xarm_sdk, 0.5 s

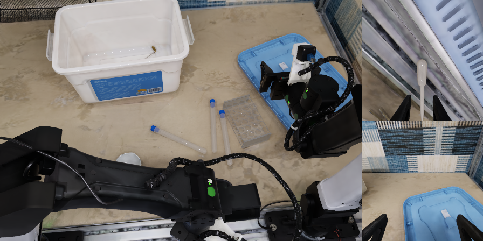R 368 -305 126, 99 4 -12, 3 -100 -3, 94. L 11 -45 29, 1 -2 -100, -79 61 -2, 29. Camera -119 -1 714, 51 -5 -86, -9 -100 0
right.set_servo_cartesian([368.3, -304.6, 125.8, -165.3, -82.7, -12.6])
right.set_gripper_position(850)
left.set_servo_cartesian([11.4, -45.2, 28.8, -179.0, -0.7, -127.5])
left.set_gripper_position(266)

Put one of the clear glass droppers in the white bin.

right.set_servo_cartesian([368.3, -304.6, 125.9, -165.3, -82.8, -12.7])
left.set_servo_cartesian([12.3, -45.2, 7.3, -179.8, 0.1, -127.2])
left.set_gripper_position(271)
